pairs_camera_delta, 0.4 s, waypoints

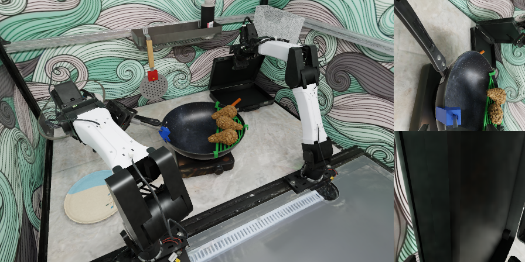R 184 -363 1128, -29 -4 96, 23 97 10, 71. L -203 -39 665, 32 -17 93, 57 -75 -33, 44. Camera 665, -1 -77 -64

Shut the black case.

R: position x=+6 y=+25 z=-2 rotation rx=+0.9 ry=-0.2 rz=+0.2 grip=+1 | L: position x=+17 y=+4 z=+24 rotation rx=-0.5 ry=+0.2 rz=-1.0 grip=-44
